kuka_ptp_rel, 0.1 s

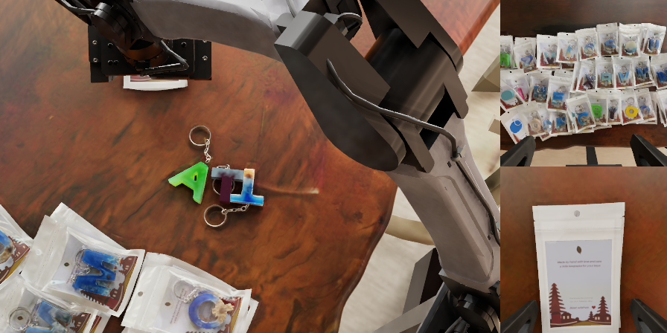R joints -2 127 97 -48 13 52, 468 -282 19, 19 -22 -96, -83 -56 -3, 92. L joints 13 77 99 -84 8 11, 279 273 305, 46 -2 -89, 0 -100 2, 92. Camera 155 -11 758, 18 -28 -94, -85 -53 0

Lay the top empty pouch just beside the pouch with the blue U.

R: PTP_REL {A1 -0.03, A2 -0.14, A3 -0.29, A4 0.23, A5 -0.01, A6 -0.03}
